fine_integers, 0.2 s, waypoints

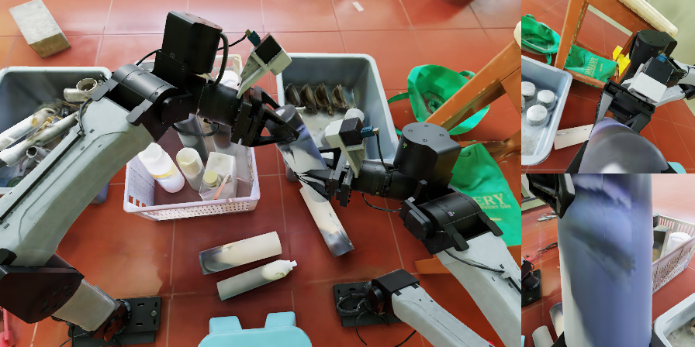R 245 -113 282, 39 87 -30, 88 -45 -16, 46. L 278 -77 355, -22 -93 -29, -86 4 52, 48. Camera 45 -1 717, 39 -6 -92, -6 -100 4
24475,-11322,28163,-18378,-9739,-12012,4607,27846,-7669,35506,15483,-10963,5291,4827

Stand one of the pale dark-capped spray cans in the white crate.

24658,-11425,27953,-18508,-9679,-11975,92,28112,-8097,35674,15535,-10983,5554,598
